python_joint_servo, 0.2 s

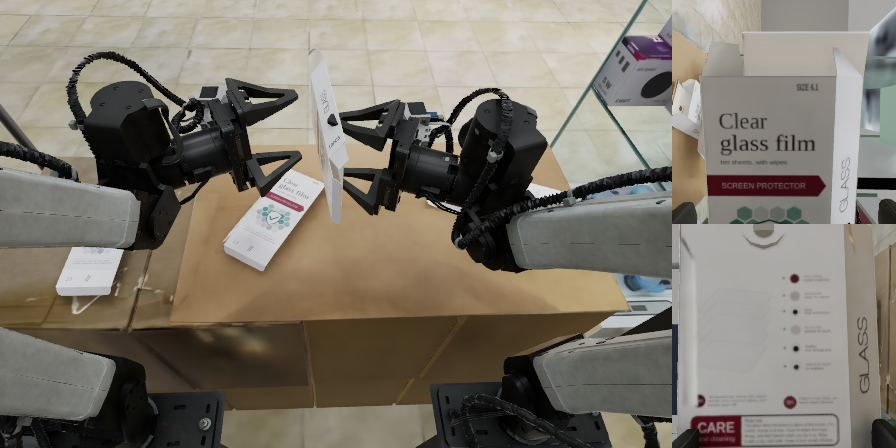R joints 18 76 21 54 -50 90, 273 -17 208, 38 93 -1, -2 0 -100, 85. L joints -10 83 26 55 55 -90, 311 43 208, 42 -91 -1, 2 0 100, 93. Camera -82 4 550, 58 -3 -82, -4 -100 2
right.servo_j([0.312, 1.328, 0.366, 0.948, -0.871, 1.577])
right.gripper.move(0.085)
left.servo_j([-0.180, 1.446, 0.456, 0.963, 0.957, -1.569])
left.gripper.move(0.093)

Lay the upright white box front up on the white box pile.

right.servo_j([0.312, 1.328, 0.366, 0.948, -0.871, 1.576])
right.gripper.move(0.080)
left.servo_j([-0.203, 1.460, 0.456, 0.987, 0.927, -1.571])
left.gripper.move(0.094)
